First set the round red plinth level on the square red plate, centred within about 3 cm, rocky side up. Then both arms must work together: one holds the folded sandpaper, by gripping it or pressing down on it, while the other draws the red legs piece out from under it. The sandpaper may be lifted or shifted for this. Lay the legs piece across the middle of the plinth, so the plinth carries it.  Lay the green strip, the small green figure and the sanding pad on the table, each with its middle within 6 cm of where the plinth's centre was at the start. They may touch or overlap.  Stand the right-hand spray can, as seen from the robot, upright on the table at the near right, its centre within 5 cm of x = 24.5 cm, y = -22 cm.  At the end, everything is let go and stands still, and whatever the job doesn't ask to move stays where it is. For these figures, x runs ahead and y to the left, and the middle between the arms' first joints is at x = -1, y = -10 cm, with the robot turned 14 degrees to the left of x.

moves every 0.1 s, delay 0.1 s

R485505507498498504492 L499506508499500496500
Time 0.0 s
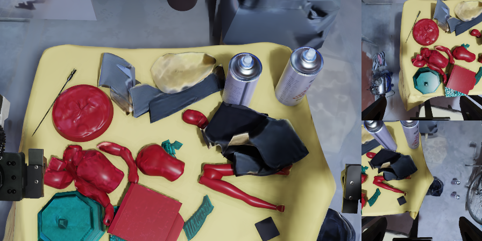C569 R571662292504587549600498495094 L433666298503589546600499496094

R470511515496497508492 L498513516499500492500
R450519526493495514483 L496521527498500486500
R437524533492494518487 L496525533499500483500
R429524538492495522481 L498526537499501481500
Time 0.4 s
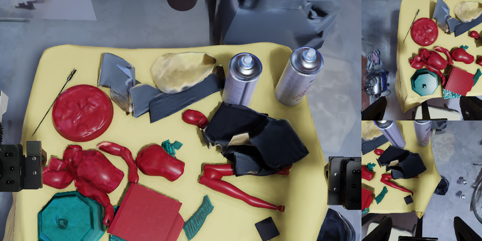C569 R559668297493590542600506502074 L431671304510590543599490499094

R424522540492495524487 L500525537500502480500
R422520541493496525480 L501523538501502479500
R421517542493495526486 L501522538502502478500
R420513542494495526481 L501520538502501478500
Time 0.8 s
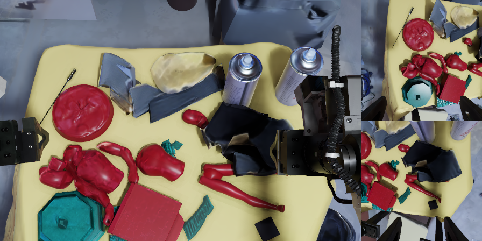C569 R534681311470591528595529507046 L429683316528588538595469501094

R419511542495495527487 L501518538502501478500
R417511541494494527481 L500516538503501479500
R416512540493493528487 L500513539503500479500
R417514541492493528480 L500512538503500478500
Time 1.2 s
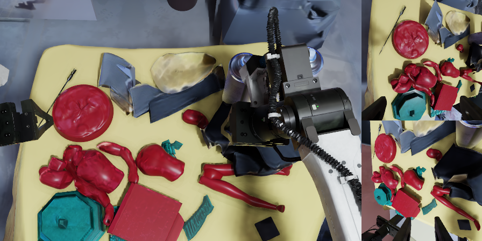C569 R514689323452586519588547509025 L428692325542583536589454502094

R417517538491492528486 L500513538502500478500
R421522534491492527482 L500515535502499477500
R425525530491492527488 L501517532501499477500
R433528525494494520500 L502519529501499479500
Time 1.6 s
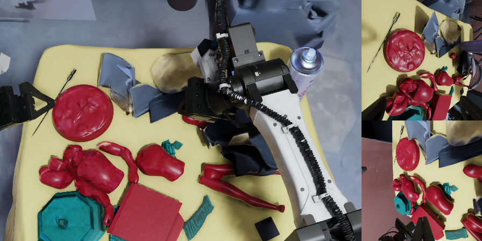C569 R490702337432573507573567509000 L427702337558574535578437503094

R440529523497496515500 L502520529501499481500
R445532521500497510500 L503523526501499486500
R448535520501498508500 L503525524502498490500
R453541520501499507500 L503526522502498493500
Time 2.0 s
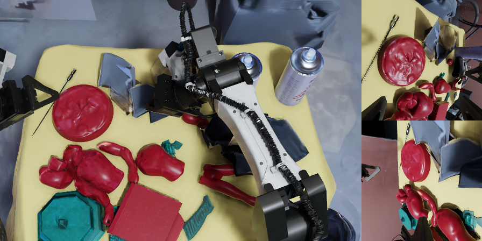C569 R477714342428569504569572509000 L427711343564569534572430504094

R457546519501499506500 L505529520502499494500
R463542516501500505500 L507531514500500494500
R468535515501500504500 L510531510499500494500
R478517510502500504500 L511521505498500494500
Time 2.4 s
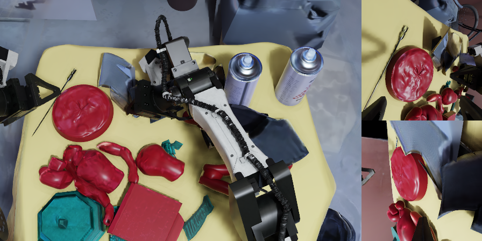C569 R467731347427568503568573508000 L426719348564567537572430504094

R485503508503500504500 L510511503499500494500
R491497504502500503500 L508505501499501494500
R493497503 L508504499498501494500
R494498502 L508505498497501494500
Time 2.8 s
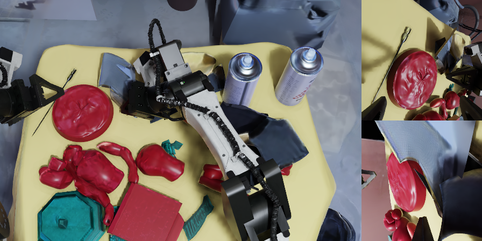C569 R465732348426567504567574509000 L426721350563567538572430503094

R494498502 L508505498497501494500
R494498501 L507504498497500494500
R495500500 L506500499498500496500
R496504498 L504497499
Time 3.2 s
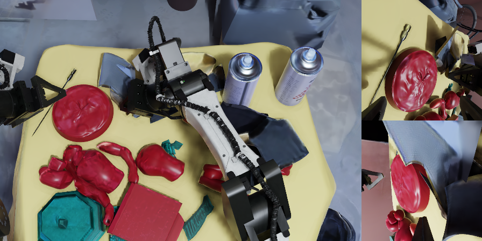C569 R464731349425566506566575510000 L428723350566565537569428504094

R498504498 L503497499
R499502498 L501498499
hold
R500498499
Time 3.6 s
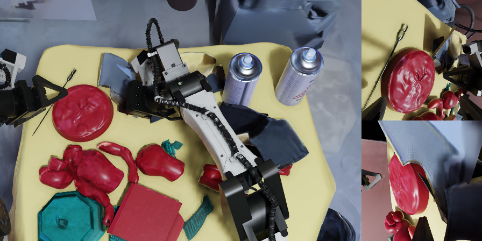C569 R464732349425566505566574509000 L428722350567564537568427504094

R500498499
R500498499
hold
hold
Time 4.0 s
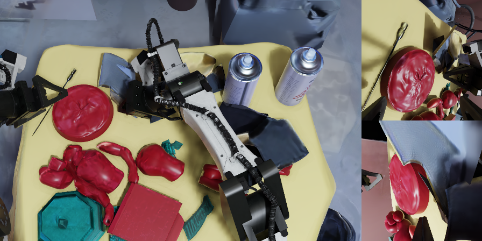C569 R463732349425566505566575509000 L429722349567564536568427504094

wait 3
R499505501 L499505501
R498511502 L499511501
R498516502 L499516501
R497519502 L499520501
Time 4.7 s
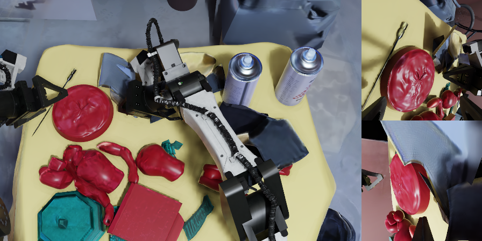C569 R463732349424565505565575510000 L429722349567564536568427504094

R497521501 L500523500
R498517500 L500522499
R498516500 L500523499
R498516499 L500522499
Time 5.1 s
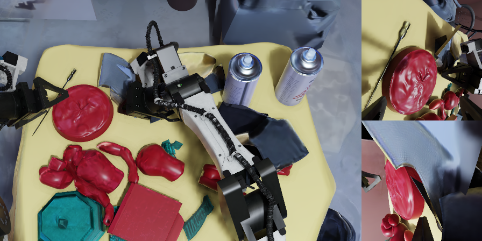C569 R463735350424565505565575510000 L429725349567564537568427504094

R497517500 L500523499
R497519499 L500524499
R498518498 L500522499
R498514498 L500519499
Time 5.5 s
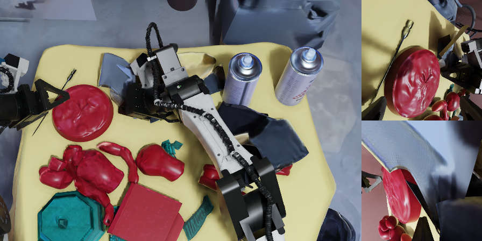C569 R462738350424565505565575510000 L429727349567564537568427504094

R499512498 L500516499
R500512498 L500515499
R500512498 L500515499
R500512498 L500513498
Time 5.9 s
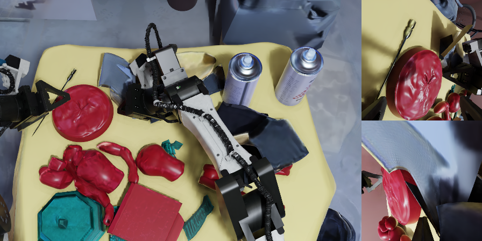C569 R462738350424565506565575511000 L429729349567564537568427504094

R500511498 L500508499
R501510498 L500504500
R501510498 L499504499
R501510498 L499504499
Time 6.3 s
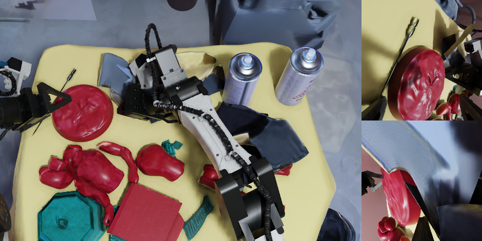C569 R462738350423564506564576511000 L429730350568563537567426504094

R501509498 L499504498
R502509498 L499504498
R502509498 L499504498
R502509498 L499504498
R502508498 L499504498
R502508498 L499504498
R502508498 L499503498
R502508498 L499503498
R502508498 L499503498
R502508498 L499504498
R502508498 L499503498
R502508498 L500503498
R495506496498499498514 L506503497498501500500
R488503493498499498506 L512503495497501499500
R483503489498497499500 L516505493495502498500
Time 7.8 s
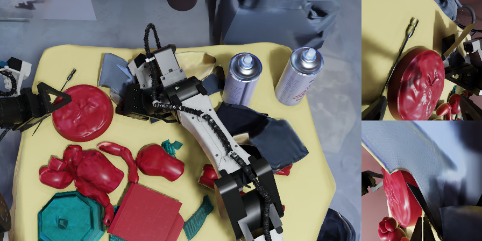C569 R459738350422563505563577513008 L429730350568563538567426503093

R485504485497497499500 L520507491494503497500
R476498480499494502500 L528509488491505495500
R466493475501492505500 L537511484489506493500
R457487471502489507500 L543509483488507491500
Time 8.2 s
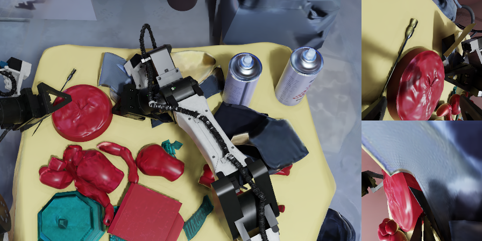C569 R459738351423563505563577512002 L429730350568563538567426503093

R449482466504487510500 L549508481488508489500
R450479467504487510500 L549508481487508488500
R450478468504487511500 L549508481487508488500
R451478468504487510507 L548508481487508488500
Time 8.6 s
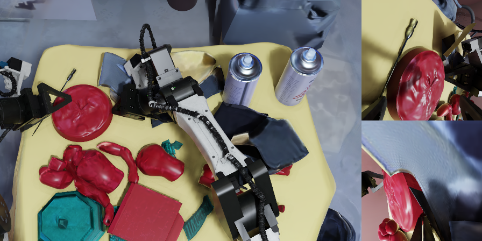C569 R459738351423563504563577512002 L429730350568563538567426502093

R452478468504487510507 L547508481487508489500
R453477468504487510511 L548508481487508488500
R454477468504487510509 L549507481487508488500
R455476469504487509513 L549507481487508487500
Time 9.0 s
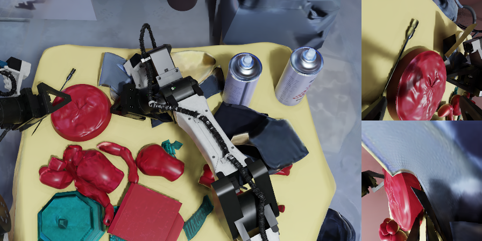C569 R458738351422562504562577512013 L428730350566564539569428503093

R456475469504487509509 L549507480487508486500
R456473470504487509512 L551507480487508486500
R456471469505487510509 L552507479487509485500
R455467470505486511512 L552507480487508485500
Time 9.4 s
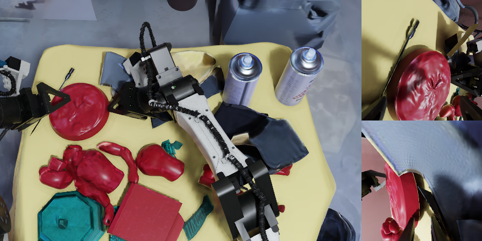C569 R458736351422562505562577512025 L428731350565565539570429503093

R454464469506486512509 L551507480487508485500
R453458469505486515500 L552507479487508485500
R451453468505487519500 L552507479487508484500
R452454467502488521496 L551507480487508485500
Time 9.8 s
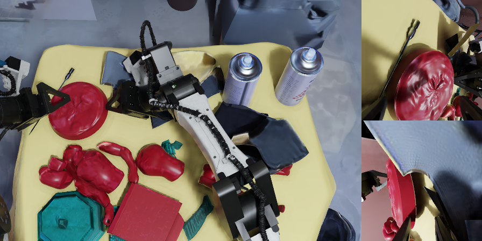C569 R458736351420560505560579512032 L428731350565565539570429502093

R453455466501490521500 L550507480487508485500
R453454466499490521500 L550507480487508485500
R454454466498491520500 L550507480487508485500
R455454465496491520500 L549507480487508485500
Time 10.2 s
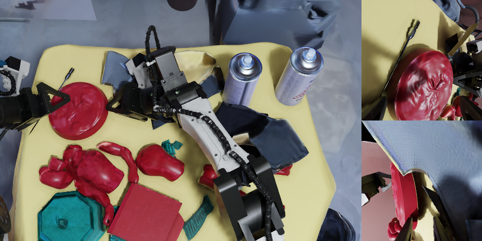C569 R458736351416554507554584507027 L428731350565565539570429502093

R456456464495491520500 L548508480487508486500
R457458464495490520496 L548508480487508485500
R458461463496489519500 L549508480487508485500
R459463462497488519500 L548508480487508486500
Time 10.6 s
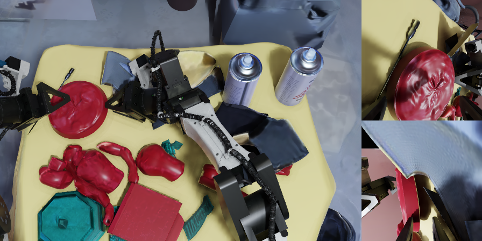C569 R457734352411544509544590499023 L428731350565565539570429502093

R460464462498488518500 L547508481487507486500
R461466461498488517500 L547508481487507486500
R461469461497488516500 L547508480487508486500
R462472461497489515494 L546509481487507486500
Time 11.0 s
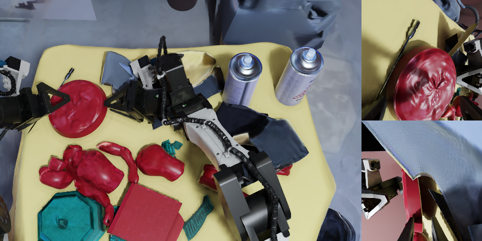C569 R456733352407535510534594498023 L428731350565565539570429502093

R462474461497489515494 L545509481487507487500
R468474466498489512500 L539509483488506488500
R474473471499490509500 L533510484489505490500
R476471476501490505500 L528508487491504492500
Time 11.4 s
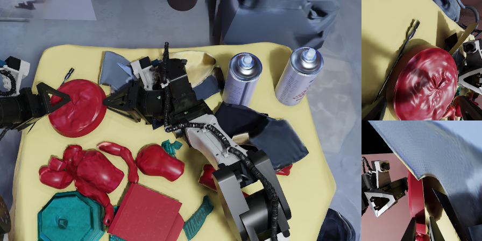C569 R455731352404527511526596494017 L428731350565565539570429502093

R479468481504491503500 L523506489492503493500
R477464484508490499510 L520505491493503493500
R475460487511490496510 L518504492494503494500
R468462488513490495509 L517503492494502494500
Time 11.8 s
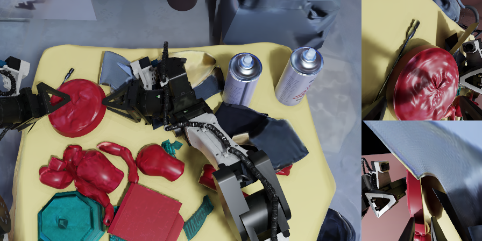C569 R453730351405530508529595495027 L428731350565565539570429502093

R469466492514492494500 L514503493495502495500
R484472501513496495495 L512502493495501495500
R499476508511499497494 L510502494495501496500
R505475510509501499472 L511502494495501496500
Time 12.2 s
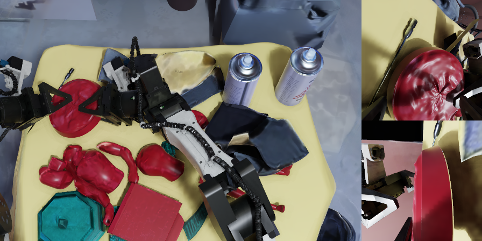C569 R443730347407537502537593503024 L429731350565565538570429502093

R505470511509501501475 L511502494495501495500
R505471510508501501478 L511502494495501495500
R505472510507501501478 L510502494495501496500
R505472511507501501478 L510502494495501496500
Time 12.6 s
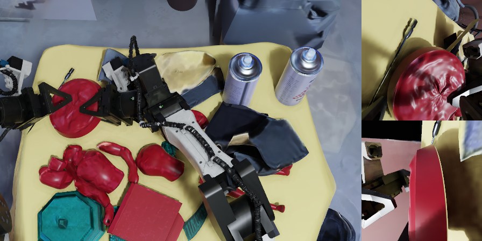C569 R443729347407537502537593505022 L429730350566565538570428502093

R505472511507502502490 L509502494495501496500
R504474509507501502490 L509502494496501496500
R502475508507501503490 L508502494496501496500
R502475507506501503490 L508502494496501496500
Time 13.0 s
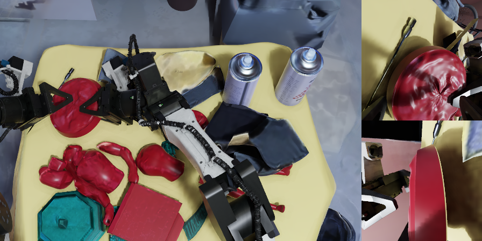C569 R443729347407538502538592505022 L429730350566565538569428502093

R502476507505501503490 L507502494496501497500
R501476506505501503490 L507502494496501497500
R501478505505501503490 L507502495496501497500
R500480504504500503490 L504502496497500498500
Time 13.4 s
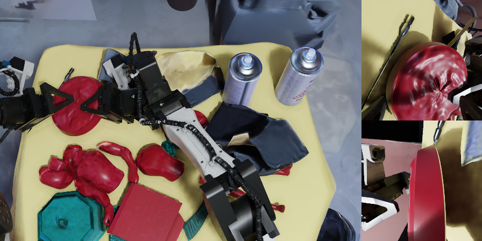C569 R445728349408538504538592506022 L431730349568564536567426503093

R497482500503499503490 L501502498
R495485497502498503490 L497503500
R496491497502498502490 L493503502501499503500
R496496497 L491503502501499504500
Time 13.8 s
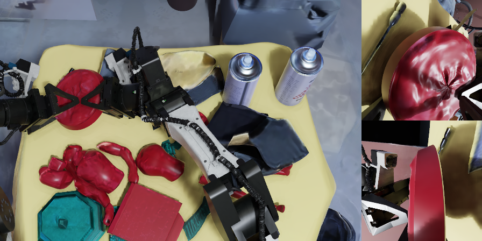C569 R445724350407537506538592509022 L434730348571562534565424504093

R497499497 L491503502501499504500
R498500497 L491503502501499504500
R499500498 L491503502501499504500
R499500498 L492503502501499504500
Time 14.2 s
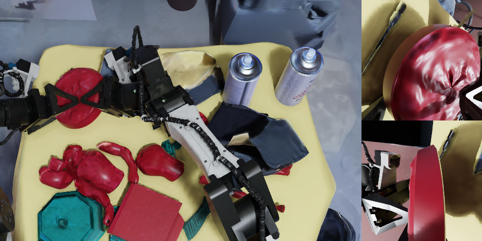C569 R445723350407537507537592509022 L434730348571562534565424504093

R499501498 L492502502501499503500
R499501498 L493502502501499503500
R499501498 L494502502501499503500
R499501498 L494502503501499503500
R499501498 L494503502501499503500
R499501498 L494503502501499503500
R499501498 L494503502501499503500
R499501498 L494502503501499503500
R499501498 L494502502501499503500
R499501498 L494502502501499503500
L494502503501499503500
R501490496496500504490 L489492502501499503500
R503479494493502507490 L484481502501499503500
R505468491490503510490 L478463502502499503500
R507457494489506511490 L474446501503500503500
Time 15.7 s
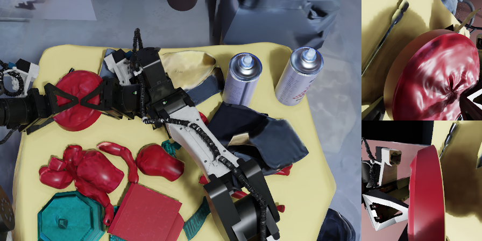C569 R445723347406533503533594504022 L432730347570565531566425509093

R513450492492508513490 L473428501507500502500
R519452487495511514490 L477416500509501501500
R528466475497512512490 L487424495510506504500
R533477469499513509490 L495434491510510507500
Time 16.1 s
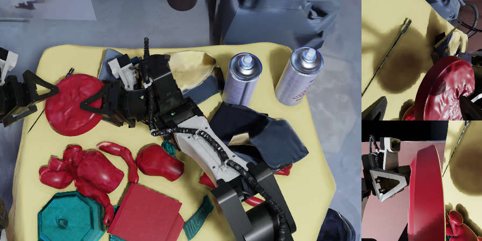C569 R449711338403522505522597496022 L423714349566568532569428509093

R536486466500513506490 L501447488511516514500
R537488467502514504490 L502454486512520519500
R538489469503515503490 L504456486514524524500
R539491469503517503490 L507455486516526526500
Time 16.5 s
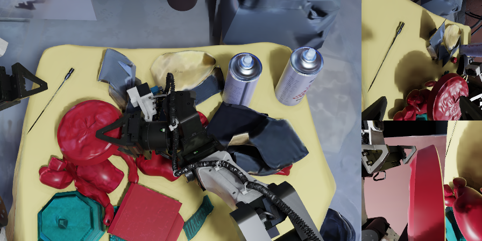C569 R460708320402518508518598494022 L421704345558577526581441496093

R539494469503517502490 L510456485516528527500
R539497469502517501490 L511455480514527527500
R539498469502517501490 L510447477515527527500
R539499469501517501490 L510438474515527528500
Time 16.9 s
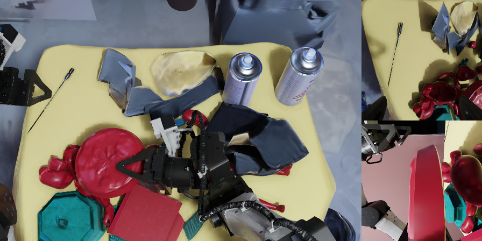C569 R471706303402517514516599495022 L423703344542589520589465470093

R539502469501518501490 L511431472516527528500
R538505470500518501490 L511432470516527528500
R535512477500516500490 L509446473512520519500
R530517482499514500490 L506459478508513511500
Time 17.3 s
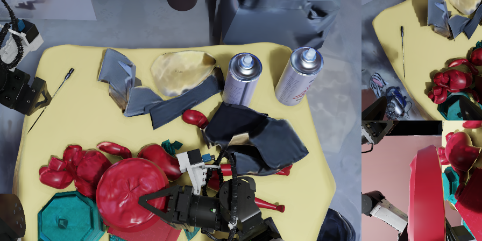C569 R482706287403515520514599496022 L426691340522595522584492446093

R525522488499512500490 L502468486507507505500
R524525490498512499490 L503471489507505502500
R517517499499511500490 L504470490507504500500
R512511507499511500490 L505470490507504499500
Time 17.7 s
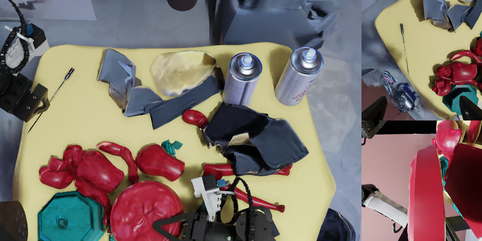C569 R487710279403515521514599496022 L425691339519596521582497443093

R508508512499511499490 L506470490507503499500
R508512512497511498490 L506472490506502498500
R509515512495511497490 L506477491504501498500
R509515512495511497490 L504488493
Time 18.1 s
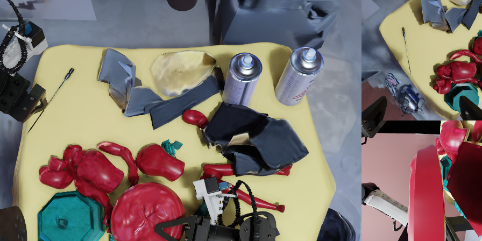C569 R487709279403512523512599499022 L426683338519594528580502440093

R508514511495510497490 L502498495
R506511510496509498490 L501504495496499498500
R505506509498507499490 L501505494496499498500
R503502507499504500490 L501507494495499498500
